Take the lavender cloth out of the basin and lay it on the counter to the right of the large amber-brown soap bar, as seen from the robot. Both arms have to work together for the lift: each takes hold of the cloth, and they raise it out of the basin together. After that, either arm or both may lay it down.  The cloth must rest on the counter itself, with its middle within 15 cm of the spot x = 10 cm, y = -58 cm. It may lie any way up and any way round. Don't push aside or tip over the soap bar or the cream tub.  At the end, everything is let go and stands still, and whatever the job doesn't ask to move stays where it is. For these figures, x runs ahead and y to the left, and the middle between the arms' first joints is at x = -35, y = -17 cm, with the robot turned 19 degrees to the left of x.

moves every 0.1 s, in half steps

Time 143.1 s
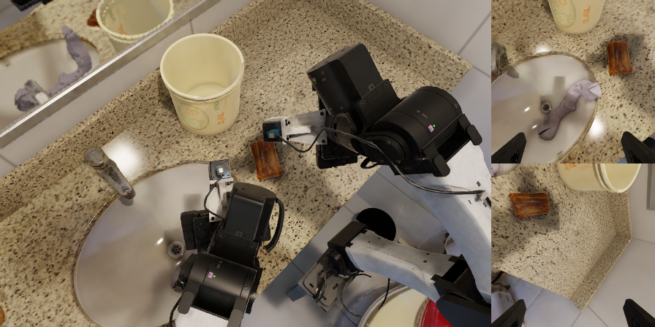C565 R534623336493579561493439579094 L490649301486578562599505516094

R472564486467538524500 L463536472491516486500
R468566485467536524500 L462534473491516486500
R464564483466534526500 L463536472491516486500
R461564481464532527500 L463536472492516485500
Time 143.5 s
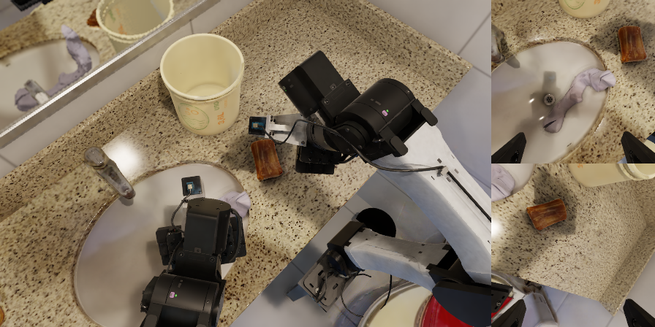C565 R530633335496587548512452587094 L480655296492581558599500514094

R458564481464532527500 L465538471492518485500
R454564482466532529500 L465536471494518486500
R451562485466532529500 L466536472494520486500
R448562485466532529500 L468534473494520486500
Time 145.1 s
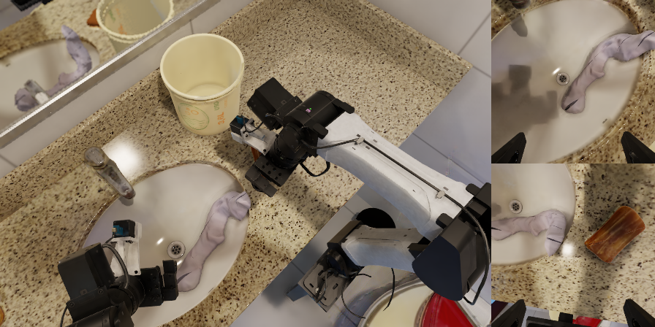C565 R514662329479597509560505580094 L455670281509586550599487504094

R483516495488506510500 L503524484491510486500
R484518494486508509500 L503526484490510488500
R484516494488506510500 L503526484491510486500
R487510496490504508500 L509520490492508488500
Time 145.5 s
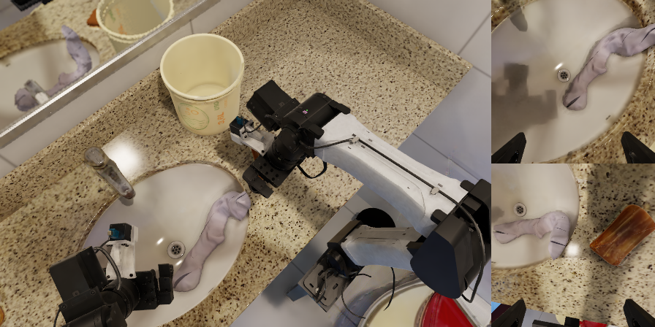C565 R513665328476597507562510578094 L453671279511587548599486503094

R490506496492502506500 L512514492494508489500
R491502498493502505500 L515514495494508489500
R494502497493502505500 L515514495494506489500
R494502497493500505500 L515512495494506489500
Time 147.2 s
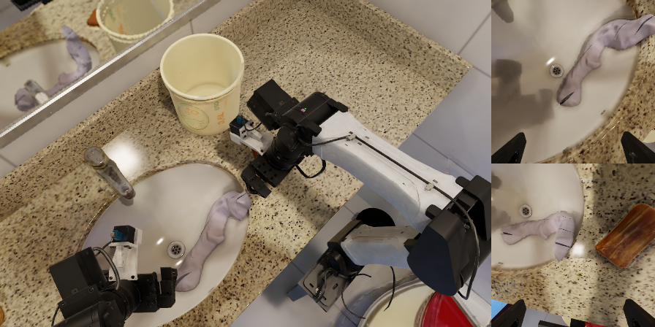C565 R511665328474597503563515576094 L455674278518587545598480500094

L497496503
L497496503
L496496502
L497498500
hold
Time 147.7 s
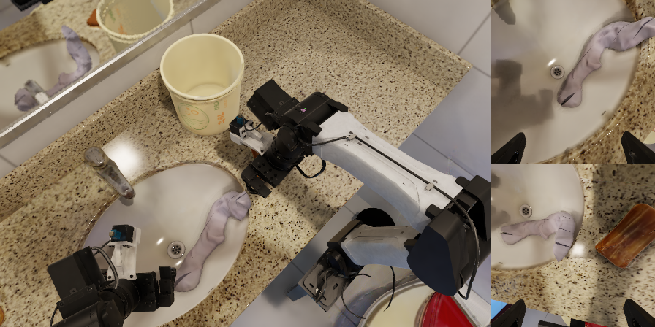C565 R511665328474597503563515576094 L455673278517587546598480500094

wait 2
R496504496503506500495 L500514506501506499500
R491510495504510498495 L501528511501512496500
R487520488504520496490 L501550520500524492500
R485530481504528493490 L504568528501532487500
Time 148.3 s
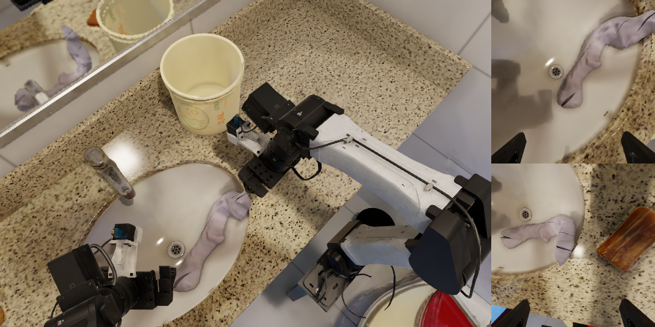C565 R509666327475597505565513574084 L454678279522588543597478496094

R486540477505536491490 L507578534503540484500
R485540481508540491490 L508574542509544484500
R492530490508536494490 L506546538512536490500
R493528496508536494492 L509546538514536488500
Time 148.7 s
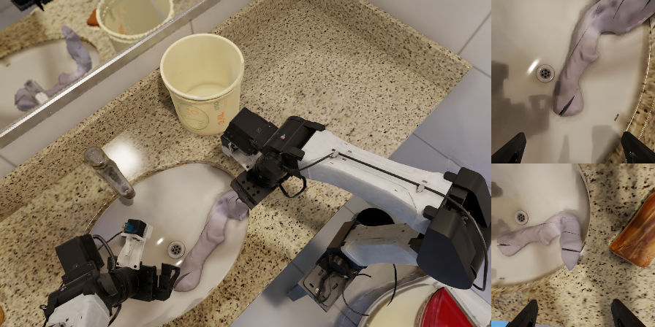C565 R506671323479597509574509566069 L454690283536586536593470479094

R491532498508538494495 L513552536514536488500
R493534493507532493500 L511554532509532487500
R494538495507532493500 L518566525506532487500
R496540499507534493500 L521566527506532487500
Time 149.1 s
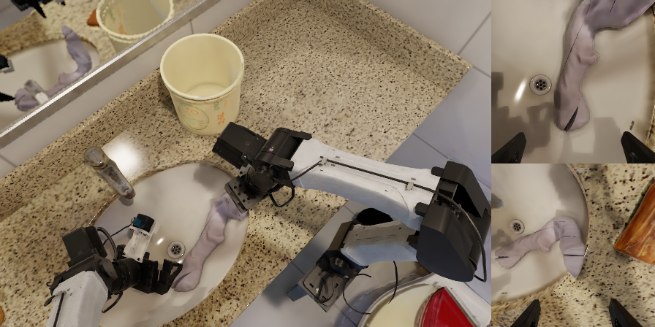C565 R503675321483598514582506557066 L454700288545583533587466465094

R496540499507532493500 L524568530508532485500
R499540501507530493500 L528568526505528486500
R502534504508526494500 L532558518504524487500
R503530506508522494500 L535546515505522488500
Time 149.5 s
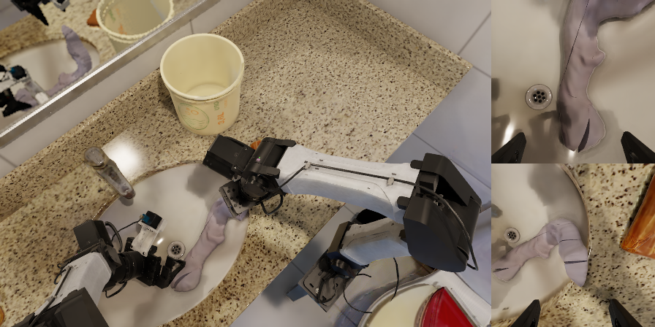C565 R501680321487598517588503547066 L455710293552581528581463455094

R504526504507518495500 L532538513504518490500
R506522503505514494500 L526530507504514490500
R509520502505512494500 L526526504501510490500
R510520501505510494500 L526524502500508492500
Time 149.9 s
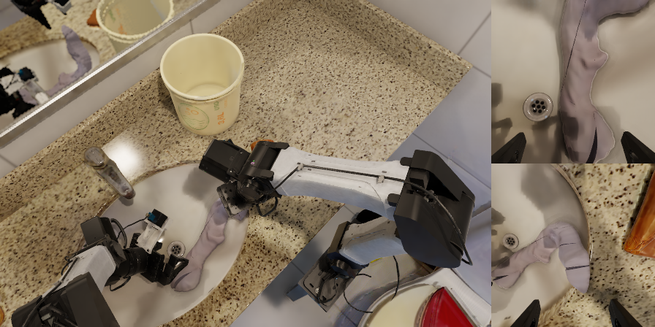C565 R500681321488598519590503543066 L456714295555579527578463450094

R510518501505510494500 L527524500500508492500
R513518501504508493500 L527524500498508490500
R513520501504508493500 L525526499498508490500
R513520501504508493500 L525526499498508490500
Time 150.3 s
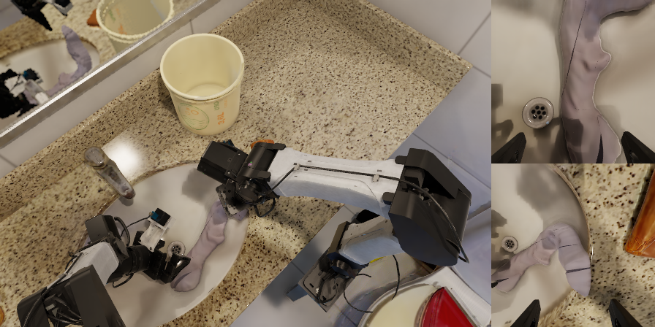C565 R500682322489598519591502541066 L457717296556579526577463447094

R511516499504508493500 L525520493498506490500
R514514499504506493500 L524514492497506492500
R514512499503504494500 L522508490497504492500
R514512499504504496500 L522508490497504492500
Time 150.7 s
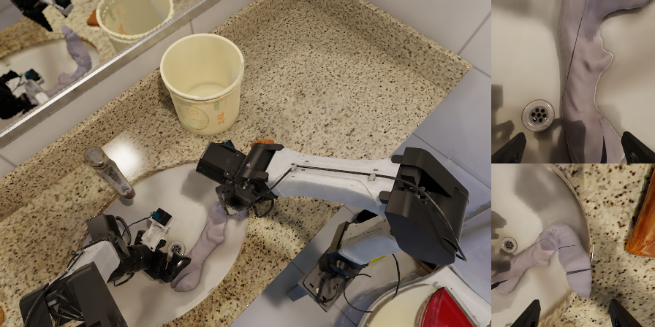C565 R500683322490598520592502539066 L457718297556579526576463446094

R514512499504504496500 L524510489497504492500
R511508499504504496500 L524508489495504490500
R507504501 L521508489495502493500
L514506491495502493500
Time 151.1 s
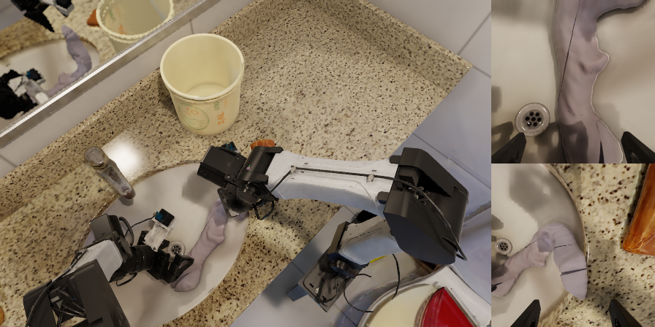C565 R501684322492597521593499538066 L460719297558577524574461445094

L508502491
L505502491
L503500494
hold
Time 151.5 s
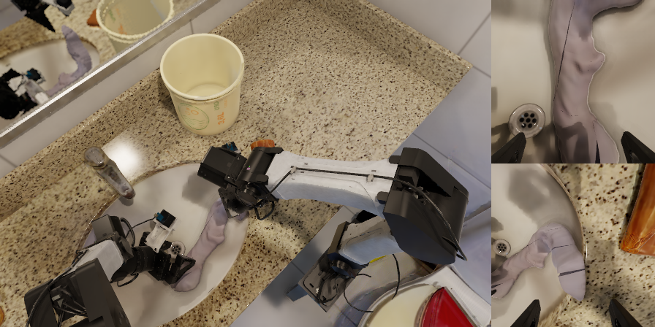C565 R502685322493597522593499538066 L461719296560576523573459446094

hold
hold
hold
hold
R494512503498502509495 L507512507503498500500
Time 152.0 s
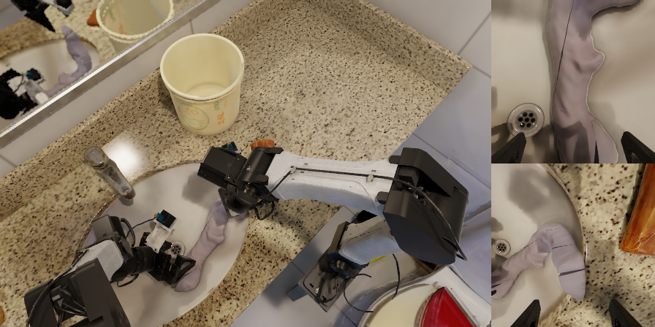C565 R502685322493597522593499538065 L461719296560576523573459446094

R490524508498506517495 L518524513
R486536509497508521490 L526538519504496498500
R479536511497510527490 L535546521504496496500
R471528511497506524490 L534544522504496496500
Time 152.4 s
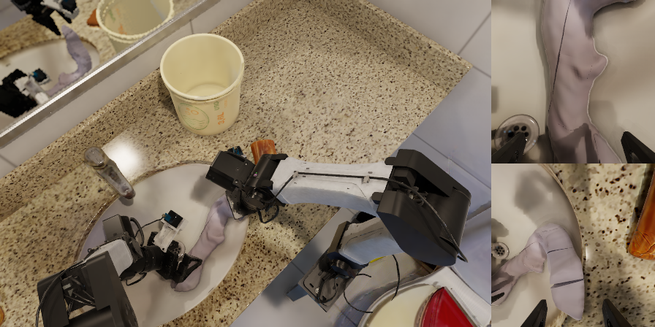C565 R503691322488597521594504535052 L465724297561576523572458445094

R466522510498504520494 L528538526504494498500
R458512508498502514500 L522528526506494500500
R458514502498502509500 L518522525506494500500
R467512497496502504500 L511516518
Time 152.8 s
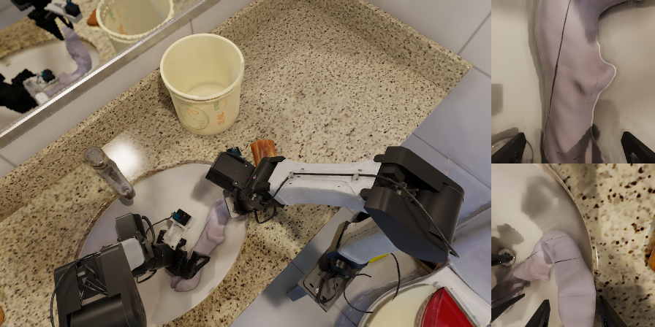C565 R499694323484596522594508533048 L469729300562575524572458445094

R467508497497500506500 L508514512
R469508499497500506500 L508512510
R470512500497500506500 L508512510
R470518500496500504500 L510512507
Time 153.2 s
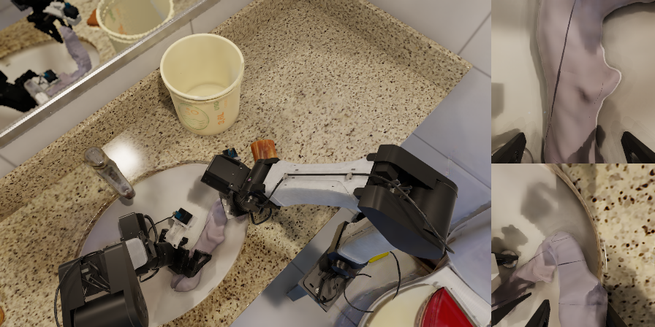C565 R497694323483596523594508533048 L470730301562575525573459445094

R473522500495500506500 L509510505
R476526500493500505500 L506508505
R481528497494500503500 L503506506
R488524495493500502500 L503506503
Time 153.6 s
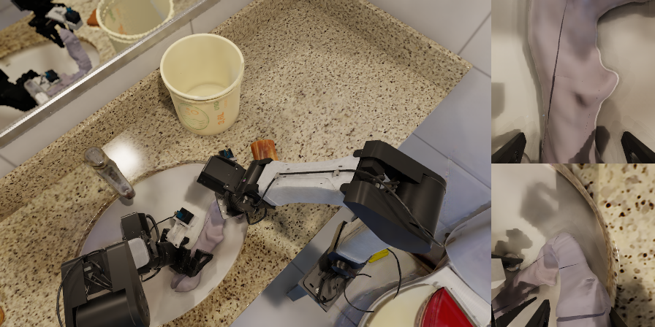C565 R495697324482596523594509533048 L470731301562575526573459446094

R491514495 L501506501
R494510495 L503504503
R494510495 L501504501
R495510493
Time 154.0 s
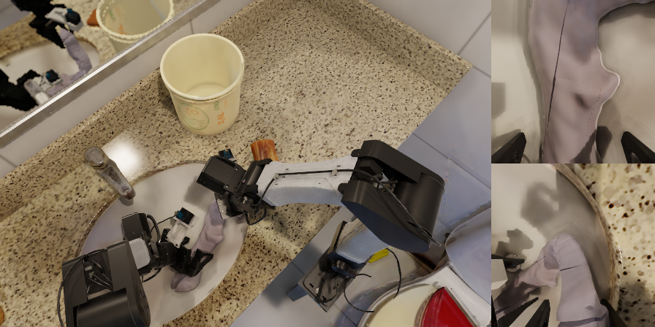C565 R494697324482596523594510533048 L470731302561574526573459446094

R497510494
R497508494
R497504497
hold
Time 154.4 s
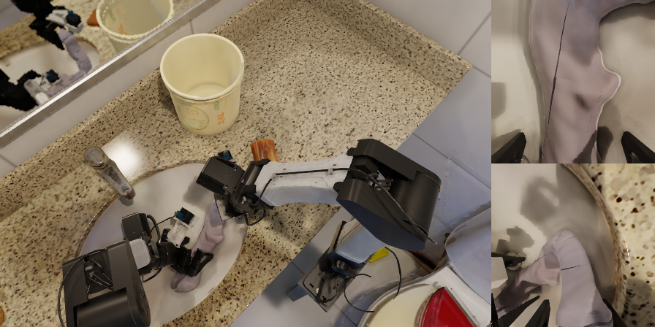C565 R494698323482596521594511533048 L470731302561574527573459446094

hold
hold
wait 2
R501498501500500500494
R500498500500500500494
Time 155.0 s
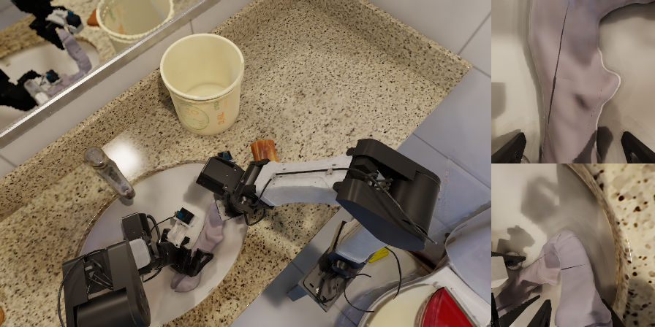C565 R494698323481596521594511533044 L470731302561574527573459446094

R500498500500500500488
R500498500500500500488
R501498501500500500488
R501498501501500499488
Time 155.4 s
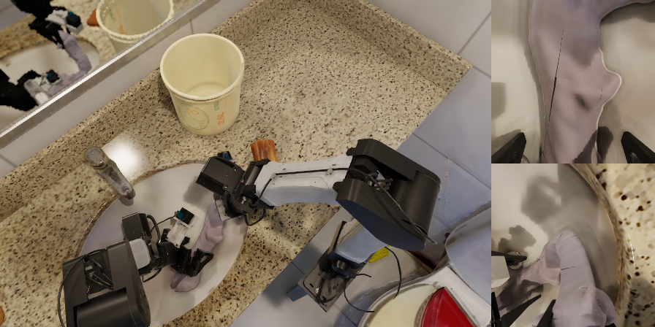C565 R494698322481596520594512533033 L470731302561574527573459446094

R501498501501500499488
R501498501501500499488
R503500503501500499488
R503498503501500499494
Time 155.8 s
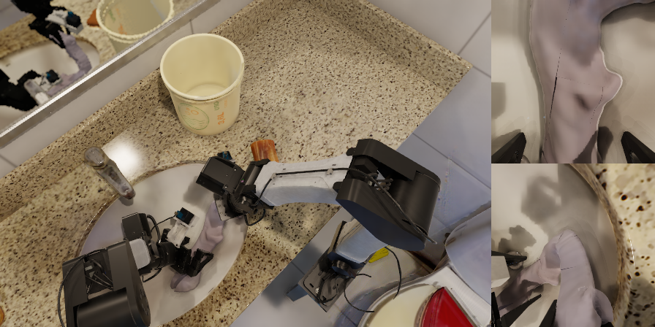C565 R494698322481596520594512533030 L470731302561574527573459446094

R501500501501500499494
R501500501501500499494
R501498501501500499504
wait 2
R500490500504500498500
R497480497507500495500
R494464495511500494500
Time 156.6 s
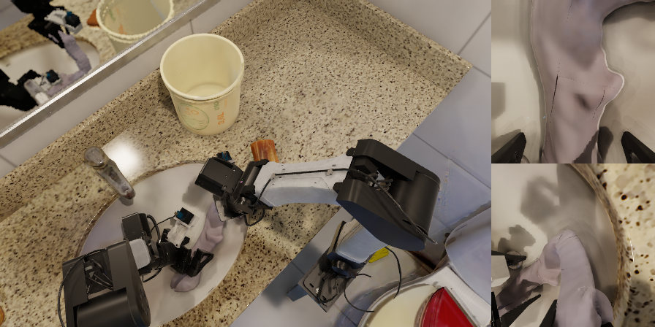C565 R494697322483596521594510534030 L470731302561574526573459446094

R491452492512502492500
R488446492514502494500
R490444493514504494500
R494454495513504495500
